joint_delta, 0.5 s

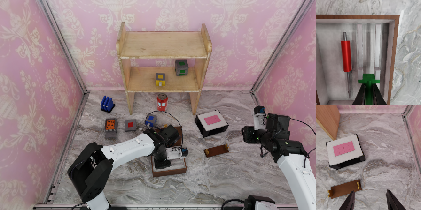R joints -7 58 50 -38 -5 -5, 298 -328 200, 71 0 -71, -1 -100 -1, 49. L joints -48 97 66 -50 7 33, 203 43 73, 2 -20 -98, -99 -13 1, 12. Camera -119 70 883, 64 1 -77, 0 -100 -1

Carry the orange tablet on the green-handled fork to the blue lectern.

R500500500500500500501 L501477513468499501490
